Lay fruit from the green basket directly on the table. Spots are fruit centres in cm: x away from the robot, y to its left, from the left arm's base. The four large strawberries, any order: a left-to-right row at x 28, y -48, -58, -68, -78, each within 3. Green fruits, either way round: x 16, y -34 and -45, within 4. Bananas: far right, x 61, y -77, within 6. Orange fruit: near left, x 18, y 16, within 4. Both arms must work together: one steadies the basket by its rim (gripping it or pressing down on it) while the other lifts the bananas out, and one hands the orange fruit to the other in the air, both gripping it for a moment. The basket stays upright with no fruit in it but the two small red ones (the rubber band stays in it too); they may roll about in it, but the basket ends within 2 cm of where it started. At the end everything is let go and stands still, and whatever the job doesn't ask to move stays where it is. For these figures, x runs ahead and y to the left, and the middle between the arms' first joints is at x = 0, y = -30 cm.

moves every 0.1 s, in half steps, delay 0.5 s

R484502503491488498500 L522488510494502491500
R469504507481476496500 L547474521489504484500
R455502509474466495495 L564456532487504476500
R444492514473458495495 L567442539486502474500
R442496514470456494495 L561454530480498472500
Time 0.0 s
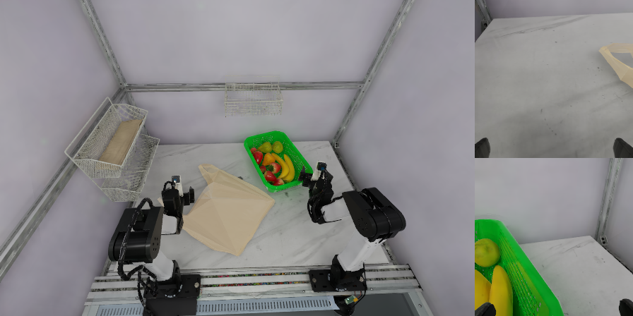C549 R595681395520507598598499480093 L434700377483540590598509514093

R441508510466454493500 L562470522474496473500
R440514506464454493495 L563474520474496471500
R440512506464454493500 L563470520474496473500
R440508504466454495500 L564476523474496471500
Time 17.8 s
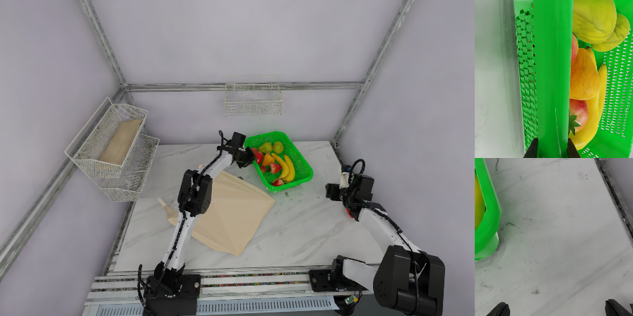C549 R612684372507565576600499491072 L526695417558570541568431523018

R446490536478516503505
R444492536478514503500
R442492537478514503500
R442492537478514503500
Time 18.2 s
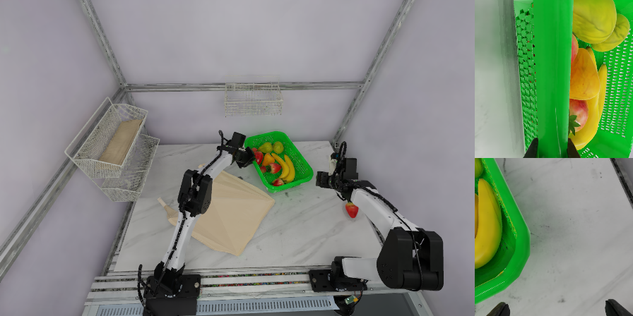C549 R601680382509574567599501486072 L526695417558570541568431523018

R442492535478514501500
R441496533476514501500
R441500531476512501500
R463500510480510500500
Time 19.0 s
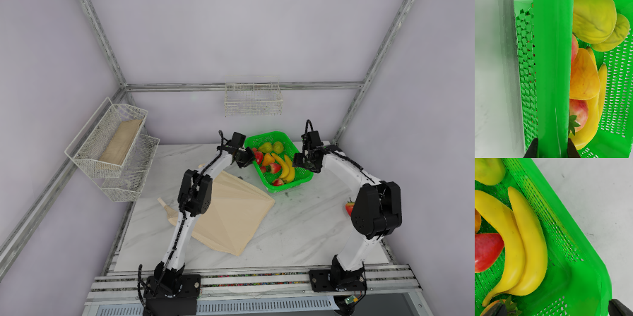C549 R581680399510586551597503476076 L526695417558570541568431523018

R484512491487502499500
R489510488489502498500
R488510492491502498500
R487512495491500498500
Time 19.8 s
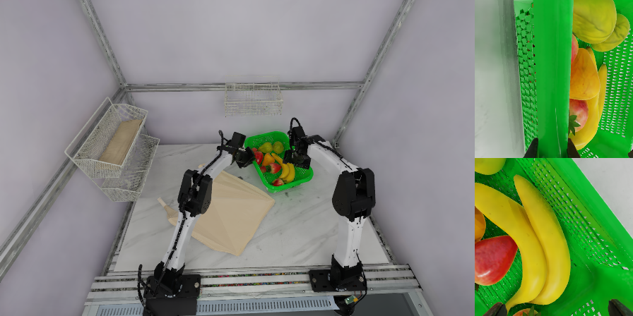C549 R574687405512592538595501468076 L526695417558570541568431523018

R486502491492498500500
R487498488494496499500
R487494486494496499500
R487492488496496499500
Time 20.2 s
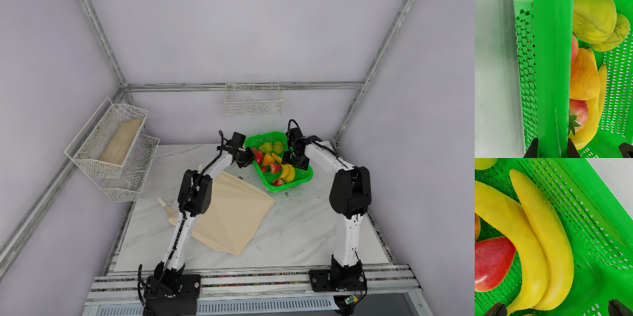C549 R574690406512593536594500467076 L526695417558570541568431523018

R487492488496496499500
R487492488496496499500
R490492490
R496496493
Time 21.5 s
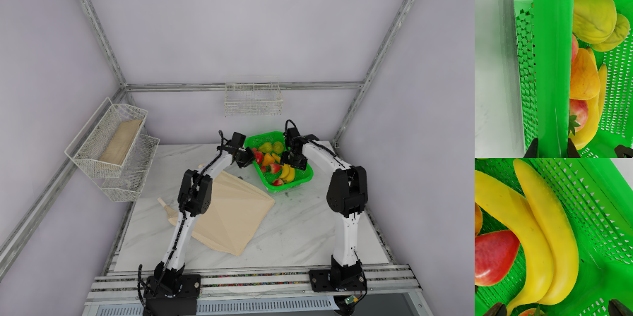C549 R572690404512594533595499468076 L526695417558570541568431523018

R508588519
R507572523
R509550525507498503500
R508536521507498503500
R509528514
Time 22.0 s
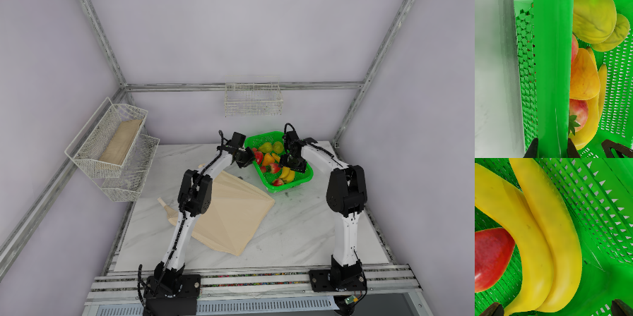C549 R572697404512594531595498468081 L526695417558570541568431523018

R508526511
R508522507
R509520504
R511516502
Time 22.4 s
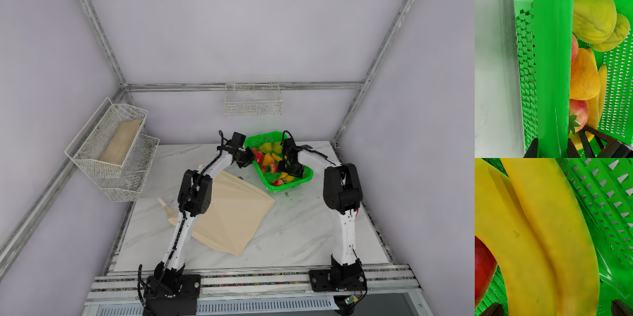C549 R572708405511595530595499469081 L526695417558570541568431523018

R510516500
R510516500500500498495
R508514500500500498495
R504508501500500498491
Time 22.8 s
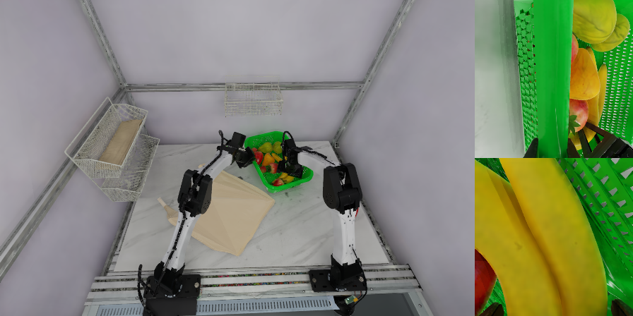C549 R571709407510594532595500469081 L526695417558570541568431523018

R502502502500500498491
R502500500500500498491
R502500500500500498491
R502500500500500500491
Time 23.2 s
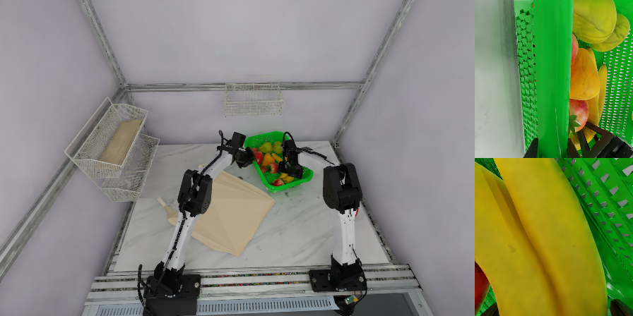C549 R572711407511594532595500469077 L526695417558570541568431523018

R502500500500500500491
R502500500500500500495
R502500500500502500495
R502480500500502500495
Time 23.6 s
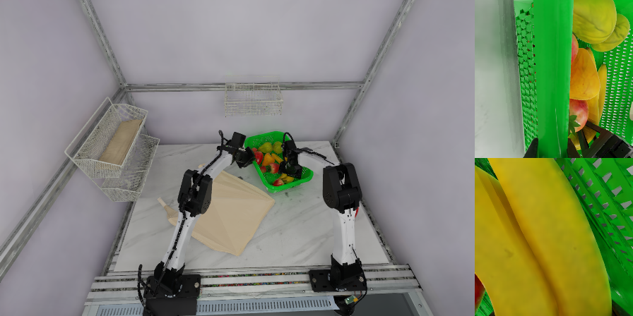C549 R572711407511594532595500469068 L526695417558570541568431523018

R502460500500502500506
R502418498
R500378500
R498342498
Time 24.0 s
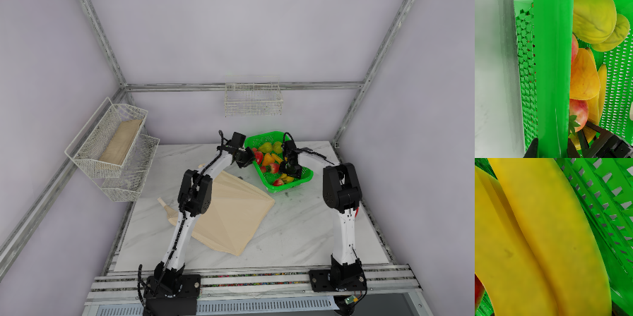C549 R572711407511594532595500470067 L526695417558570541568431523018

R498322490
R502362479
R503406473
R504450471
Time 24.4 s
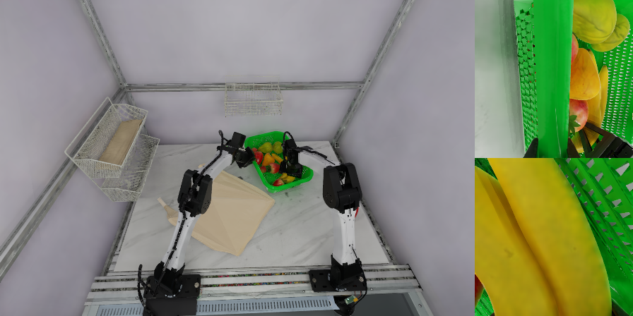C549 R573707407511595530595499470067 L526695417558570541568431523018

R502464479
R500460490
R497460495506500501500
R498458498509502502500
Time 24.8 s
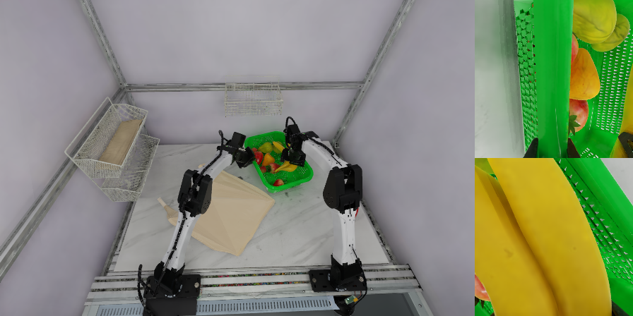C549 R572689409510594532595500470067 L526695417558570541568431523018

R498460502511502502500
R501470504508502500500
R499486504
hold
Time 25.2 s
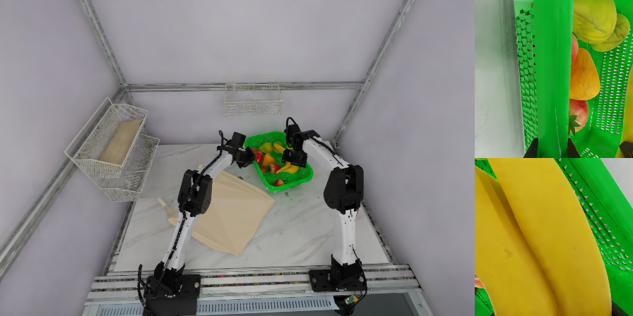C549 R573689406512595528595497470067 L526695417558570541568431523018

R498510500
R498512498
R498512498
R498512500
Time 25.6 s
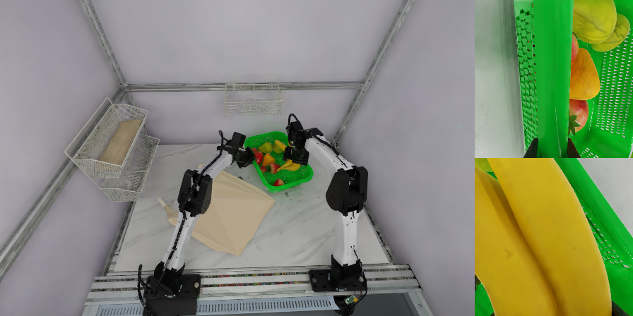C549 R573683406511594532595500469067 L526695417558570541568431523018

R498512500
R498512500
R498510500
R498510500
R498510500
R500510500
R500510500
R500508500
R500506500
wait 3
R524488507
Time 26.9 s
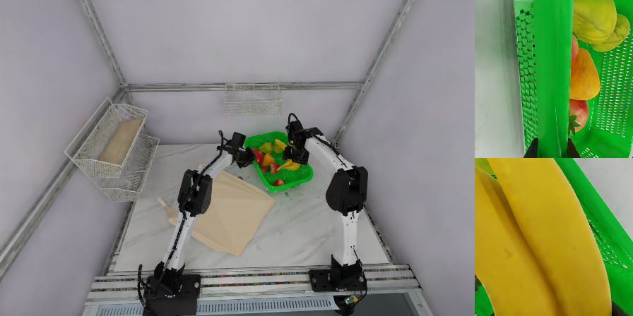C549 R573683406512594533595499469067 L526695417558570541568431523018

R548476515
R568464523
R583454526
R584456521
R579462514498494500500
R574474513498492500500
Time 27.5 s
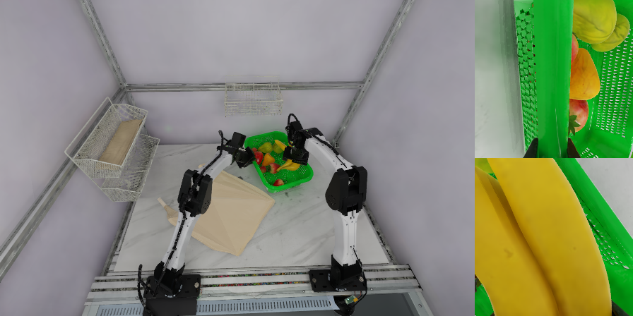C549 R574684407512594532595499469067 L526695417558570541568431523018

R574482513498492502500
R577488517500494502500
R578490521502494502500
R578492523505492503500
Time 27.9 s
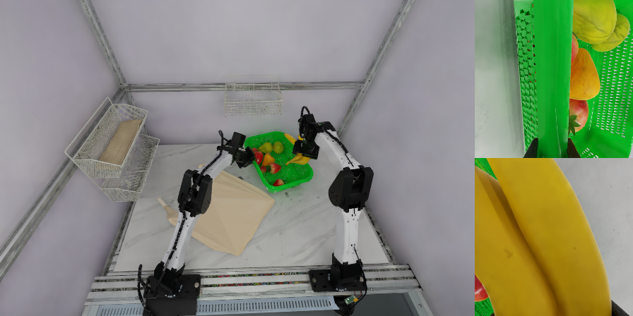C549 R588677412514593535594499466067 L526695417558570541568431523018

R577490525507492503500
R577490527511492502500
R576486533515492501500
R575486538518492498500
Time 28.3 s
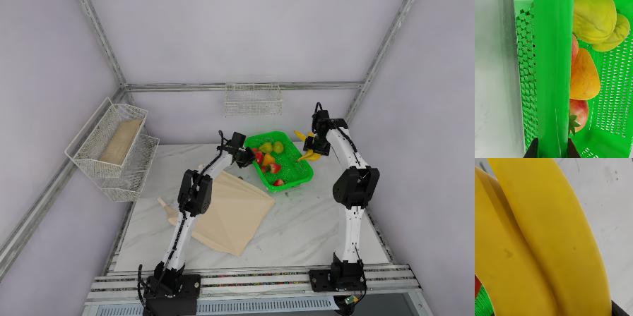C549 R601675415515593535594498466067 L526695417558570541568431523018

R576486543520492498500
R576494543520492498500
R577500545520492498500
R561522538515494501500
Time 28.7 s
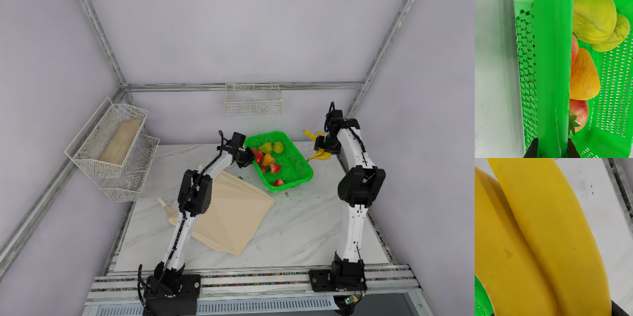C549 R615676418516592535594497466067 L526695417558570541568431523018

R544544534509494502500
R524564528501492504500
R515578521497492505500
R510584516493494506500
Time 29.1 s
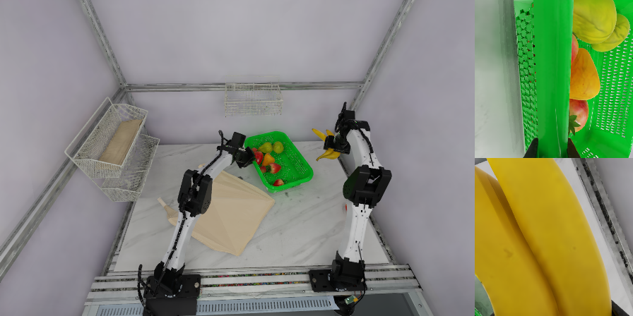C549 R627678421517590540594497466067 L526695417558570541568431523018

R509582512493496508500
R511574514497496507500
R511564512499496506500
R510552510499498504500
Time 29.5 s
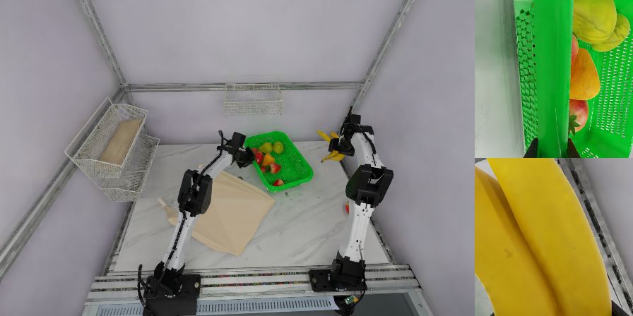C549 R633687424517590539594496467067 L526695417558570541568431523018

R509540512
R508532511
R508526509505498503500
R508522509505498503500
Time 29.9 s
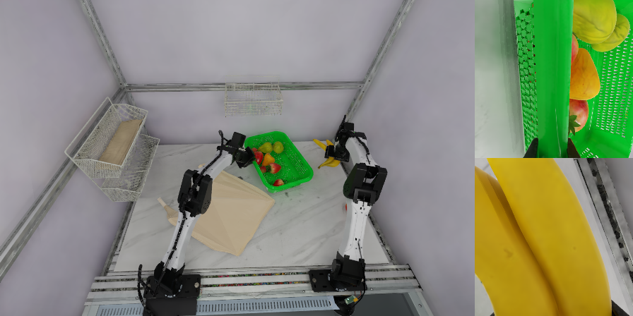C549 R634701424516593533595495468067 L526695417558570541568431523018

R508520509505498503500
R508520507
R507522505
R507522505
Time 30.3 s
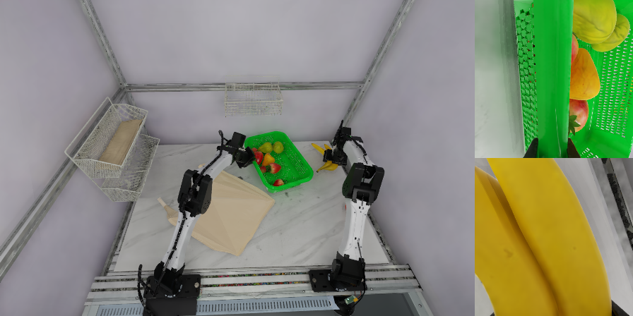C549 R634707425515594532595495468067 L526695417558570541568431523018

R507520505
R507514505503498504523
R507510503503498504523
R507508503501498504514
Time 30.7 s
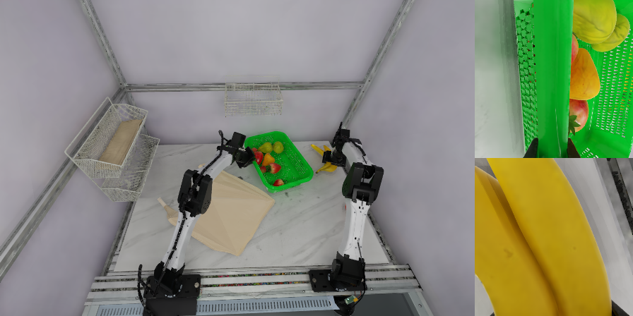C549 R634710425515593532595495468068 L526695417558570541568431523018

R506508501
R506506499
R506502501
R504498501
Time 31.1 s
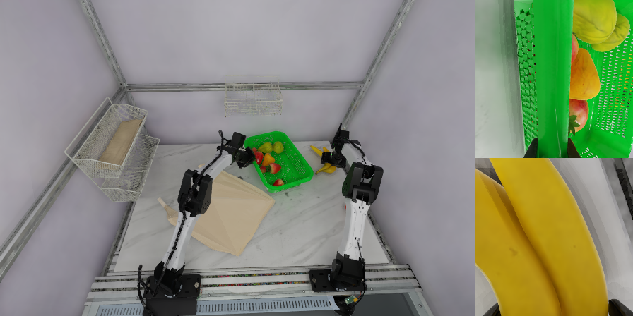C549 R634712426515593533595496468089 L526695417558570541568431523018

R502498502
R498496502
R496496503
R498496502
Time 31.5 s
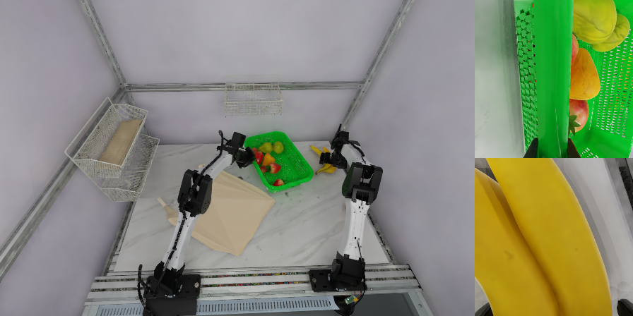C549 R635713425515593532595496469090 L526695417558571541568431523018

R498496502
hold
hold
hold
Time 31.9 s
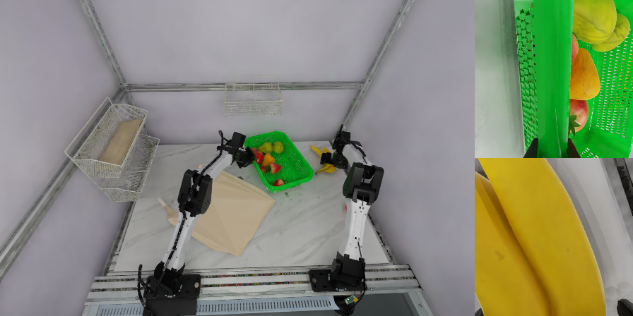C549 R635713425513594533595497469090 L526695417558571541568431523018

hold
hold
R497482496
R496464493
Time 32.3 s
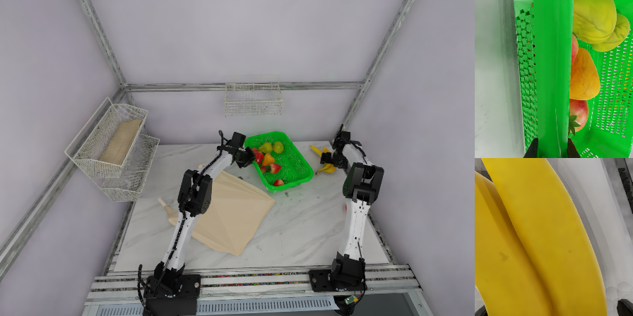C549 R635713426513593533595497469090 L526695417558571541568431523018

R483432487502494500500
R472402481502488500500
R445376481504474499500
R421348486510462498500
R429370492510466500500
R420380490510462500500
R417394485506458501500
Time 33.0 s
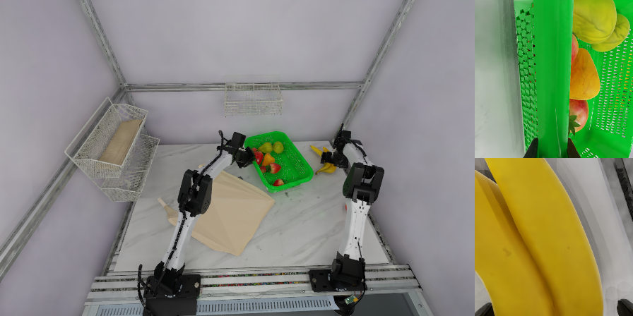C549 R634711424512594531595497470090 L526695417558571541568431523018

R412406477502454500500
R401404478504452501500
R399416476504454501500
R403430473502458502500
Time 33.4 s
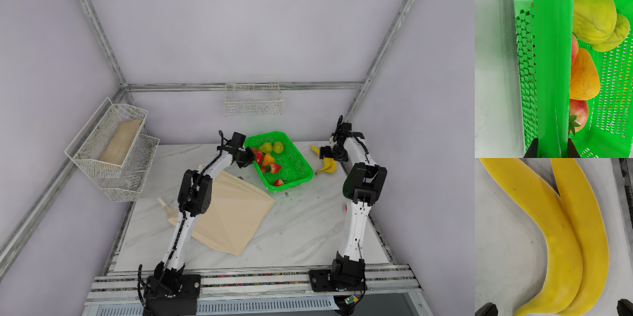C549 R625694425507593537599498486090 L526695417558571541568431523018

R405444475502460502500
R405454477502462502500
R405458477502462502500
R405458477505464503500
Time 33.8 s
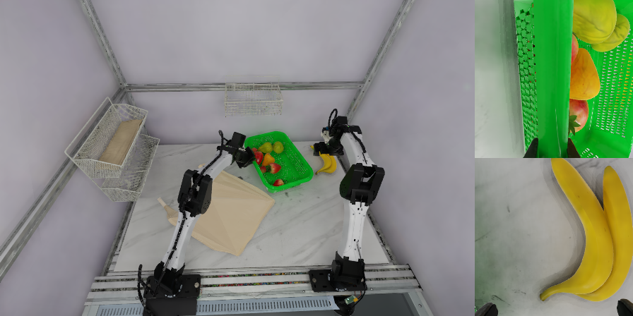C549 R614688424500593537600498505090 L526695417558571541568431523018

R407460476505464503500
R408462478507464503500
R409474476505462503500
R411486476503462504500
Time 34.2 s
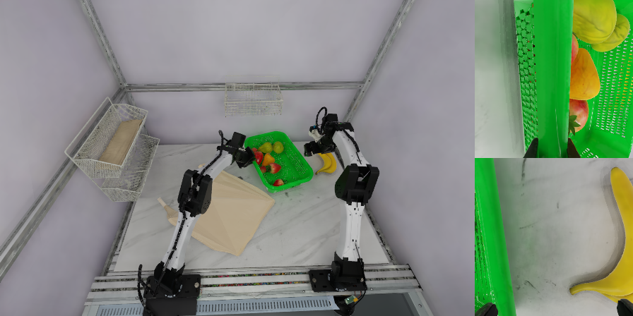C549 R598685422492594534596499527090 L526695417558571541568431523018

R415500475503462504500
R417508476503462504500
R423512481503466504500
R430504488505468505500
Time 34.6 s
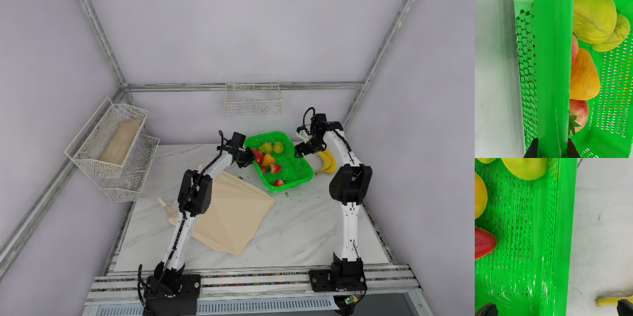C549 R586684421486594532591499541090 L526695417558571541568431523018

R441504492505474505500
R460506492503482504500
R467514488500484502500
R469518488498486502500
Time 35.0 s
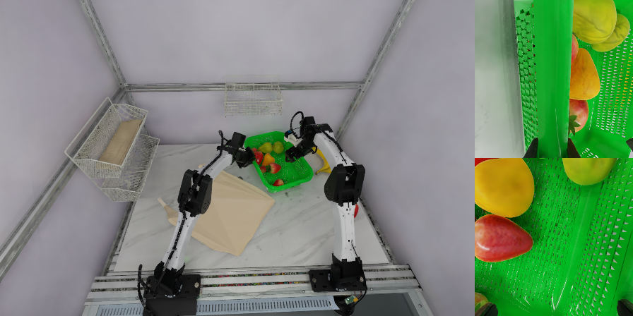C549 R574689418480594527582501557090 L526695417558571541568431523018

R467520488496486503500
R467516488496486503500
R469520490496488503500
R470518492496488503500
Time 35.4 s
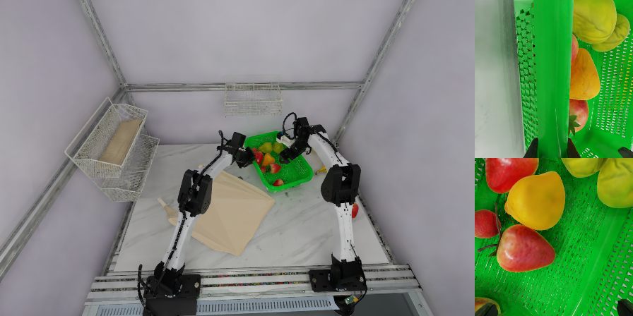C549 R566689418476593528574499567090 L526695417558571541568431523018

R472516492498488502500
R472514494499490504500
R476508493499492504500
R482510493498494502500
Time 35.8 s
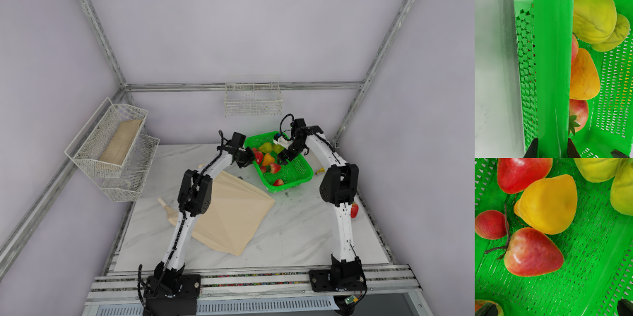C549 R563690417475593526571499570090 L526695417558571541568431523018

R486510493496496503500
R486510493
R486510493
R486508493
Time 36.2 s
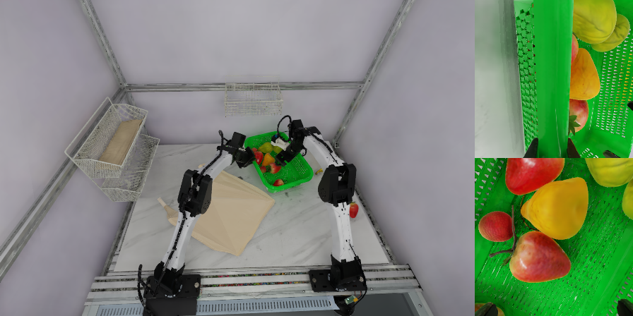C549 R560692417474593525568499573090 L526695417558571541568431523018

R488506492
R492506493
R497506495
R499506496
R502504498
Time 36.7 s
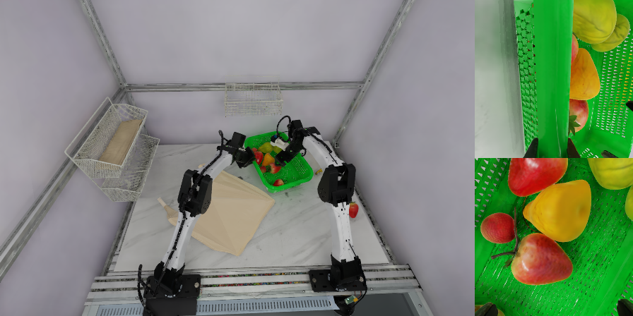C549 R560692417473593525568500574090 L526695417558571541568431523018

hold
hold
R496528499
R490554500
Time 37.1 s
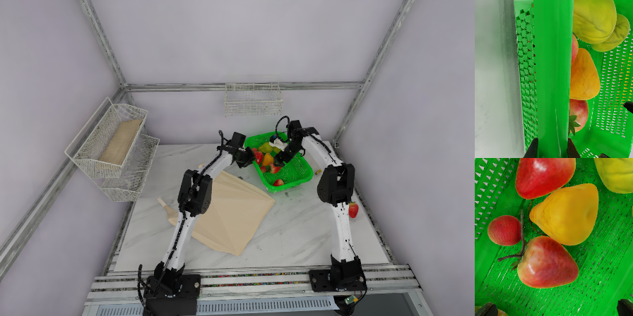C549 R558693416472593524567501574090 L526695417558571541568431523018

R486572501
R482566512504500499500
R484552524508502500500
R487548525506502501500
R494542520
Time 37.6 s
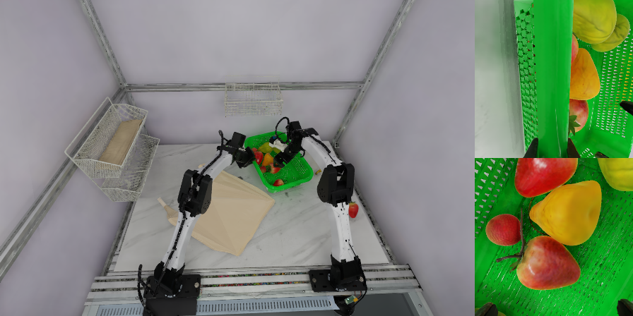C549 R558698415473594521567503574090 L526695417558571541568431523018

R497532515
R498522511
R498514509
R499508506
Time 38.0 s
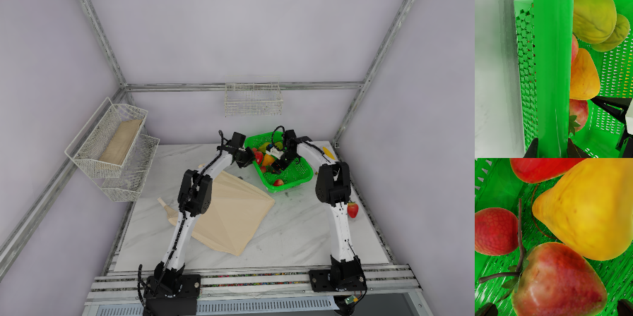C549 R556707415472594520566503575090 L526695417558571541568431523018

R501508504
R500506502
R500506502
R502506500500504498495
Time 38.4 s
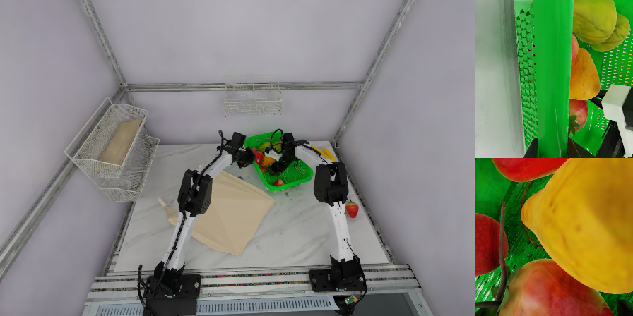C549 R555712417472594521565502576090 L526695417558571541568431523018

R502506502500504498495
R502504500500504498491
R502502502500504498491
R502500502502502498491
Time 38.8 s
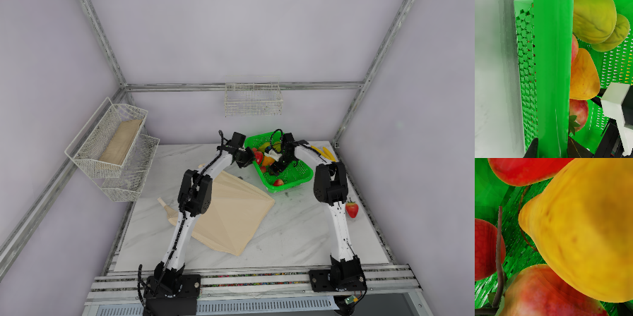C549 R555713417472593522565502576090 L526695417558571541568431523018

R504500501502502498491
R504500501502500498491
R504500501500500498491
R504500501500500498491
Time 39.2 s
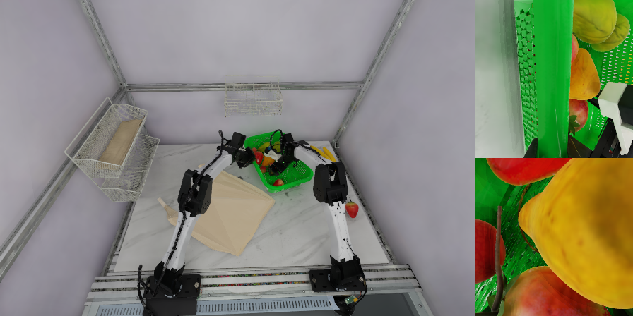C549 R555713417472593522566502575081 L526695417558571541568431523018

R504500501500500498491
R502500502500500498495
R504500501500500500495
R505480497500500500495
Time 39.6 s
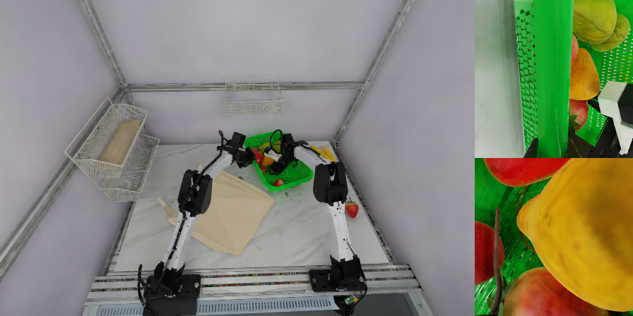C549 R555713417472593522567502575072 L526695417558571541568431523018

R507460494500500500506
R510420490
R513380485
R512336487507500503500
